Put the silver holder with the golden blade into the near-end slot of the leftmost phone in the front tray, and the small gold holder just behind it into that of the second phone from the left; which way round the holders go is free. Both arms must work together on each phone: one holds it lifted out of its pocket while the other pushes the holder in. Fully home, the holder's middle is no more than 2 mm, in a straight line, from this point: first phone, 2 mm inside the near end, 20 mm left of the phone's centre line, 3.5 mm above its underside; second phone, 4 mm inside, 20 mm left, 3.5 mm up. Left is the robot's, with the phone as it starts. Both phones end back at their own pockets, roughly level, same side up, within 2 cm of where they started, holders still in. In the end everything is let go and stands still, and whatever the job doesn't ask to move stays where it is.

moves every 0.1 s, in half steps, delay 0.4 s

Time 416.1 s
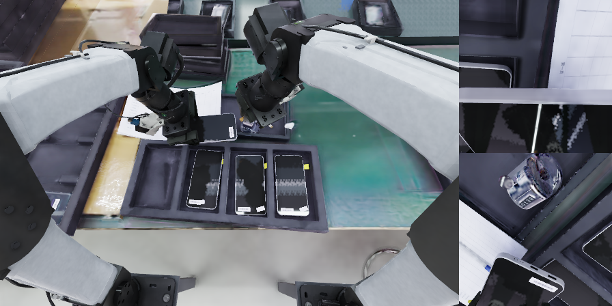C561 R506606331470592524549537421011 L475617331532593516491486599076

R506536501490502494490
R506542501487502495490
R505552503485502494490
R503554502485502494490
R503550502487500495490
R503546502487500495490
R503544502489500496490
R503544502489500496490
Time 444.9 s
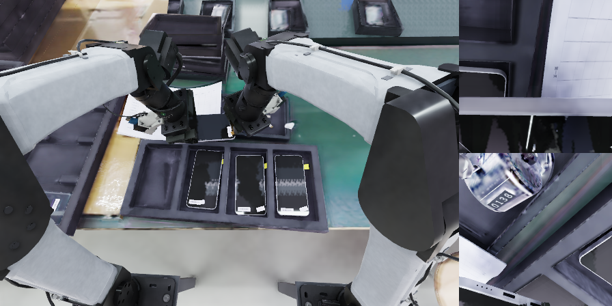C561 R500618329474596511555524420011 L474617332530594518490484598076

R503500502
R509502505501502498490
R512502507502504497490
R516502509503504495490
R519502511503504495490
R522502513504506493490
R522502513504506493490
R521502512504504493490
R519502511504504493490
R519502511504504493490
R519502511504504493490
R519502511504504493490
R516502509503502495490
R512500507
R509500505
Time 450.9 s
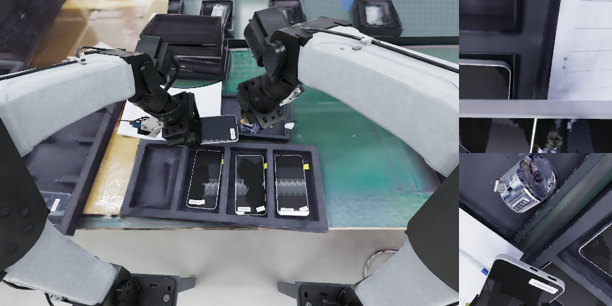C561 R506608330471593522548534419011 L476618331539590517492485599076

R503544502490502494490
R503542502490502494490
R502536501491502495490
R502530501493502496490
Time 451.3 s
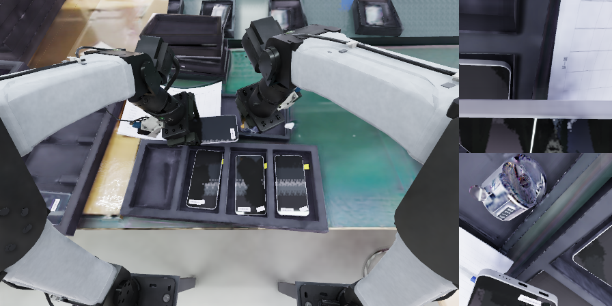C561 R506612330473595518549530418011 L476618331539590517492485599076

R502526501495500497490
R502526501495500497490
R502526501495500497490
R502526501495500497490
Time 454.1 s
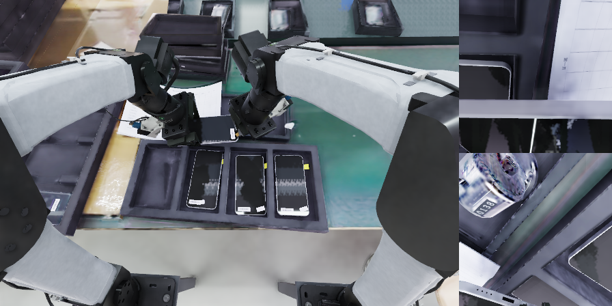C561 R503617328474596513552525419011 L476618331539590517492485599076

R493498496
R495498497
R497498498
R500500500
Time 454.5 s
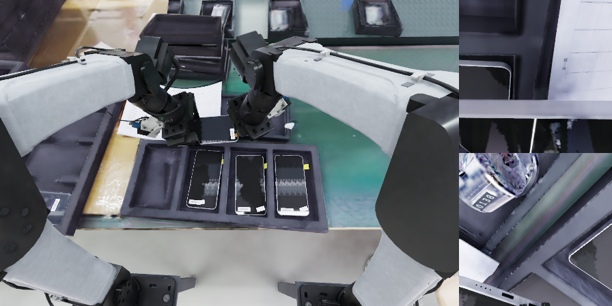C561 R502617327474596513553525419011 L476618331539591517492485599076

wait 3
R503500502501502498490
R509500505
R512500507502504497490
R516500509503504495490
R519502511503504495490
R521502512504506493490
R519502511503504495490
R517502510503504495490
R517502510503504495490
R517502510503504495490
R517502510503504495490
R516502509503504495490
R516500509503504495490
R510500506
R505500503
R505500503
R505500503
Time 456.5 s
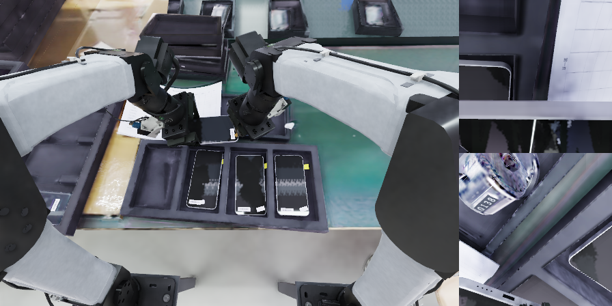C561 R503618328476596514553525419011 L476618331539590517492485599076

R503500502
hold
hold
hold
R505500503501502498490
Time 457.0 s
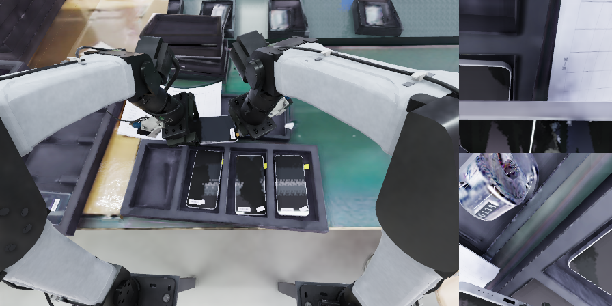C561 R504618328476596515552525419011 L476618331539590517492485599076

R510500506502502497490
R517498507503504495490
R517496507503504495490
R508496502502502497490
R503494499
R498494496
R493494496
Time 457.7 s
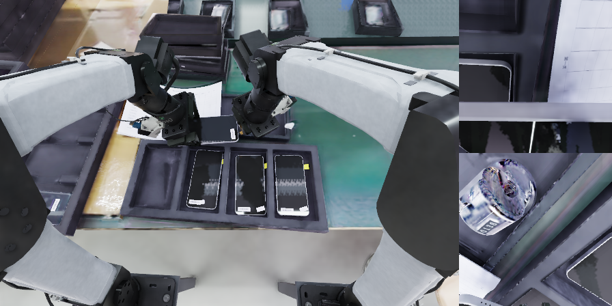C561 R507618330481597517551525418011 L476618331540590517492485599076

R488494493
R484494491500496504490
R484494491500496504490
R484494491499496506490
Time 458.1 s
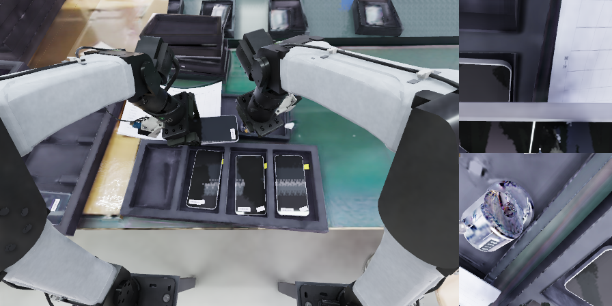C561 R509618331484597519550524417011 L476618331540590517492485599076

R483492493499496506490
R485492494499496506490
R487492495500498504490
R490492497
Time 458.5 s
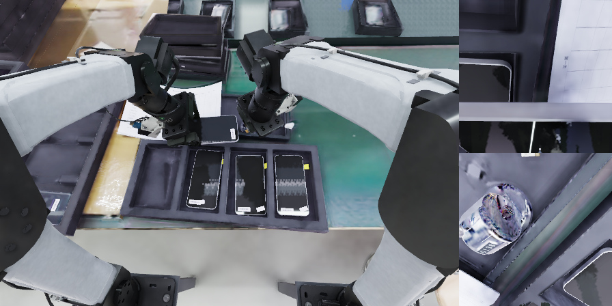C561 R510618331484597518550524417011 L476618331540590517492485599076

R492492498
R492492498
R494492499
R496492500
R497492501
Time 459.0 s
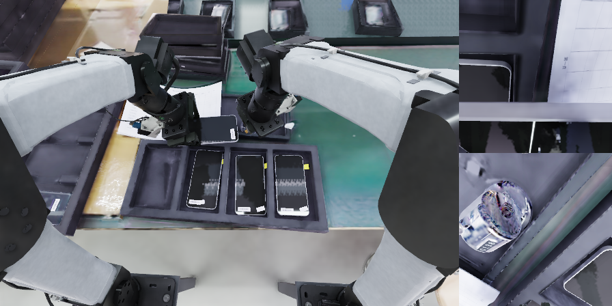C561 R509618331483597518550524417011 L476618331539590517492485599076

R499492502
R499492502
R501492503
R499492502
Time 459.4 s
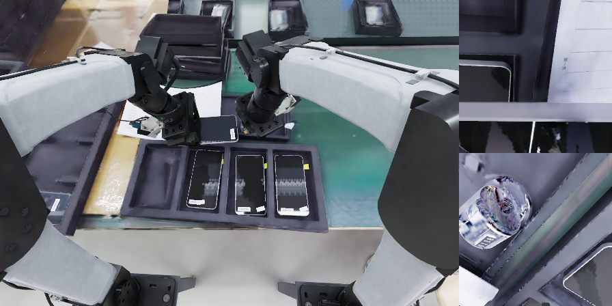C561 R509618330483597517551524417011 L476618331539590517492485599076

R499494502
R499496502
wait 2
R500476504503500506490
R501454505506498510490
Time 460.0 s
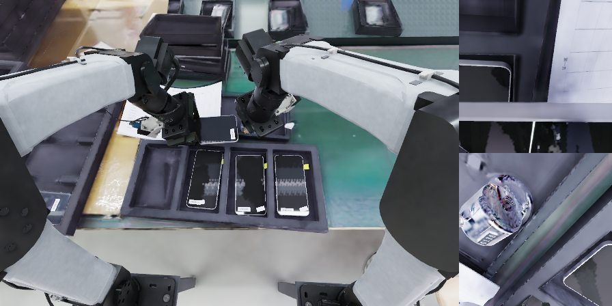C561 R509618330482597518551524417011 L476618331539590517492485599076

R504442509508498514490
R504440514512498516490
R505456515510496515490
R506468513509496512490
R501480510507496511490
R496486507507496508490
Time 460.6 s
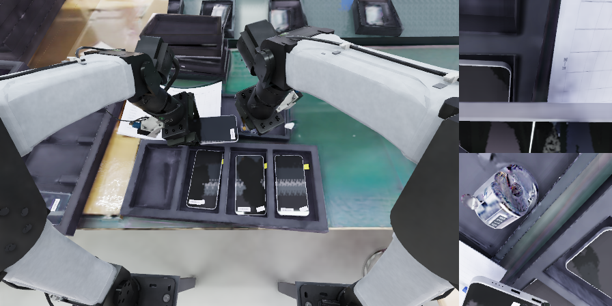C561 R507610330477595521550530418011 L476618331539590517492485599076

R495496501504498505490
R494506499
R497510498
R502514497
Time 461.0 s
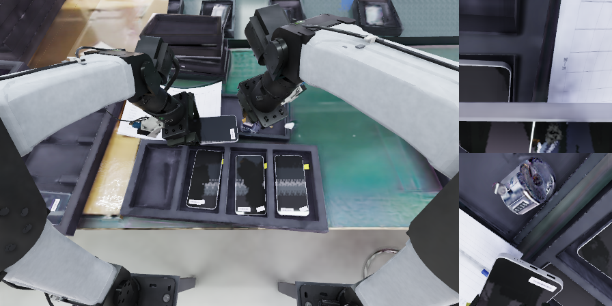C561 R507605330471592524548536420011 L476618331539590517492485599076

R502514497
R502514497
R502514497
R502514497
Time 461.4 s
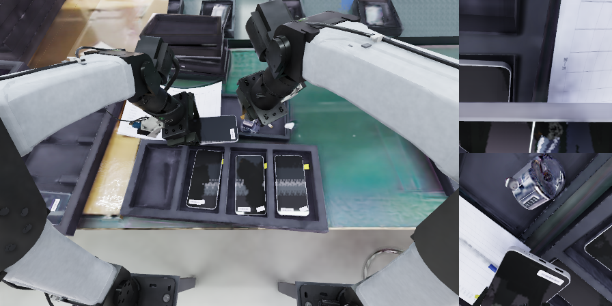C561 R506604331470592526548538421011 L476618331539590517492485599076

R502514497
R502510497
R501506498
R501504498
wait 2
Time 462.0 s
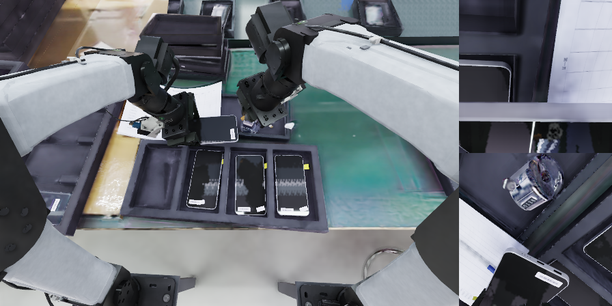C561 R506605331470592525548538421011 L476618331539590517492485599076

R503524499492500498490
R503540499489502496490
R503548499487502495490
R504558498483502493490
R504558498483502493490
R504554498485500494490
R504546498487500495490
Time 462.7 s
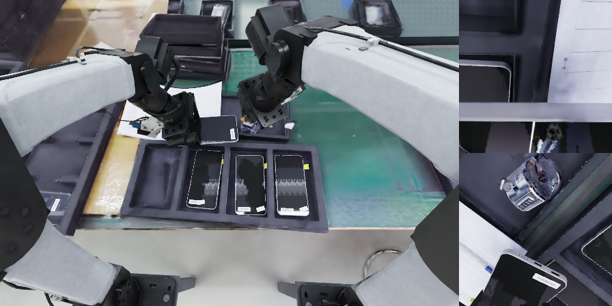C561 R506607331470592524548536420011 L476618331539590517492485599076

R504544498489500496490
R503538499489500496490
R501538498489500496490
R501538498489500496490
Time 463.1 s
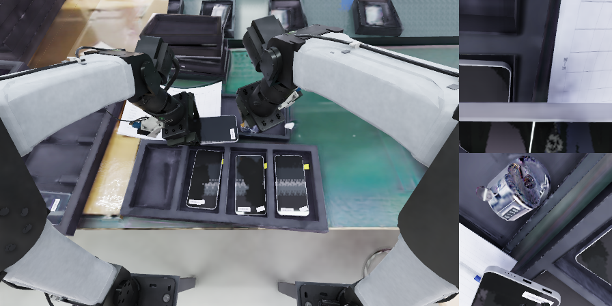C561 R506612330472594520549531418011 L476618331539590517492485599076

R501536498490500497490
R500530500492500498490
R498526499492500498490
R498524499492500498490
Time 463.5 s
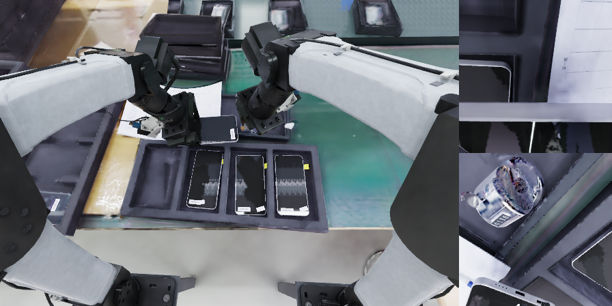C561 R507615330473595517549529418011 L476618331539590517492485599076

R498524499494500499490
R498522499495500497490
R498520499495500497490
R498518499
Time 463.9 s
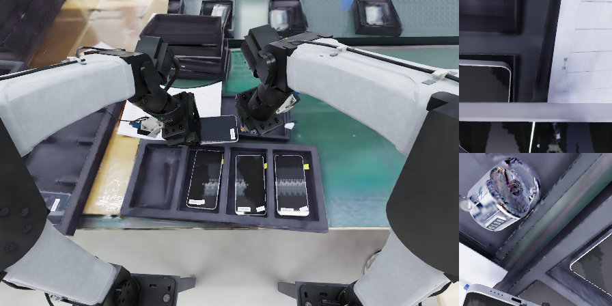C561 R507616330474595516549528417011 L476618331539590517492485599076

R502510501
hold
hold
hold
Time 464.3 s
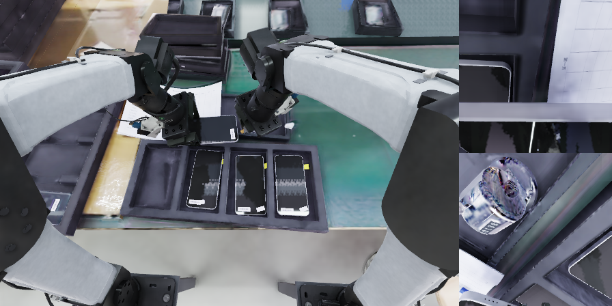C561 R506618330475596514549526417011 L476618331539590517492485599076

hold
R497498501
R492496498500498500490
R490494497
R490492497502496501490
R489492498
R491492499
R489492498
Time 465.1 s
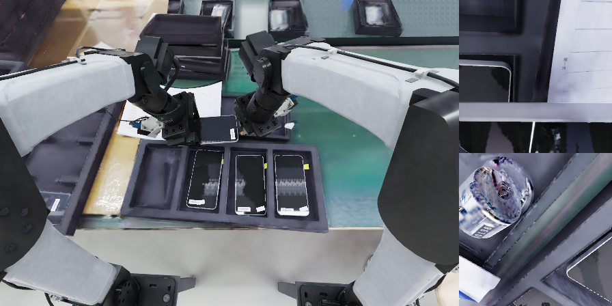C561 R506619329475596513550525417011 L476618331539590517492485599076

R489492498
R489492498503498502490
R488492497
R486492496503496502490
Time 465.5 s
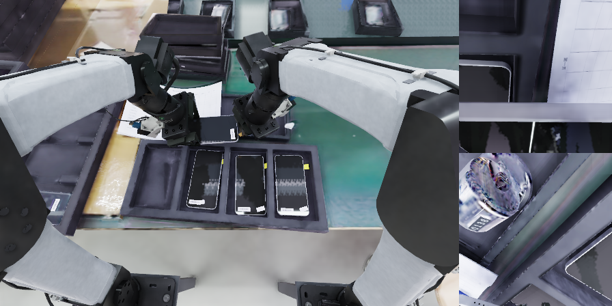C561 R505619328475596513551524417011 L476618331539590517492485599076

R500500500500500500490
hold
hold
hold
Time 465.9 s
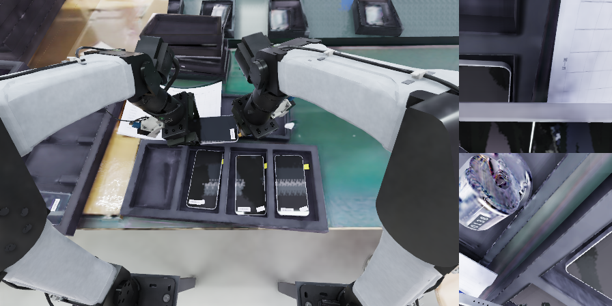C561 R505619328475596513551524417011 L476618331539590517492485598076

R497496505503500502490
R495492509505500503490
R495492509505500503490
R496492507
R496492507
R494486506505500503490
R494482506507500504490
R492480507506500506490
